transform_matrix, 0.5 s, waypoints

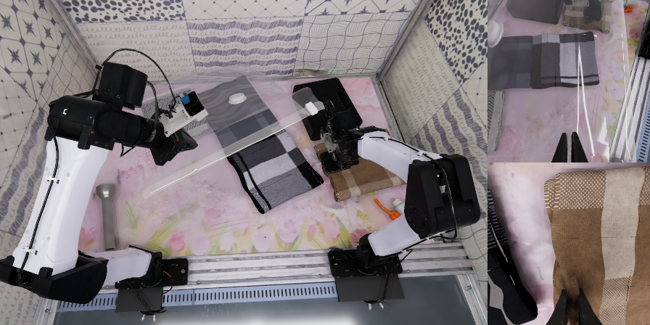R 301 -264 40, 21 -4 -98, 21 -97 8, 9. L 225 148 332, 24 -60 -76, -92 -39 1, 3. Camera -106 44 842, 48 -2 -88, -5 -100 -1
right matrix: 0.955 0.209 0.209 0.301 0.221 -0.975 -0.037 -0.264 0.196 0.082 -0.977 0.040; gripper: 0.009
left matrix: 0.305 -0.921 0.242 0.225 -0.701 -0.389 -0.598 0.148 0.645 0.013 -0.764 0.332; gripper: 0.003

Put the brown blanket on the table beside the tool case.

right matrix: 0.953 0.223 0.206 0.297 0.232 -0.973 -0.018 -0.263 0.197 0.065 -0.978 0.052; gripper: 0.044
left matrix: 0.304 -0.920 0.246 0.224 -0.701 -0.391 -0.596 0.148 0.645 0.009 -0.764 0.331; gripper: 0.000
